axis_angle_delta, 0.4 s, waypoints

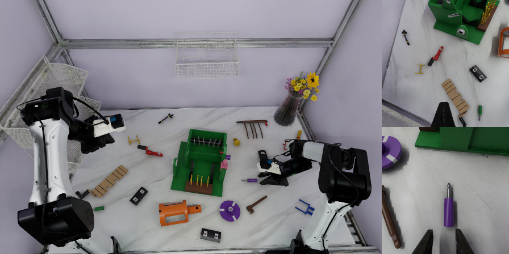R 297 -251 32, -1 70 -71, 100 -1 -3, 25. L 317 311 294, 33 -43 -84, -94 -27 -23, 0. Camera -116 60 878, 64 -2 -77, -2 -100 0

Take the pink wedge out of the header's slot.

right position: 0.6 -0.3 1.4; rotation: 0.20 -0.98 0.00 2.2; gripper: 2.6
left position: 0.0 0.0 0.0; rotation: -0.99 0.03 -0.16 0.1
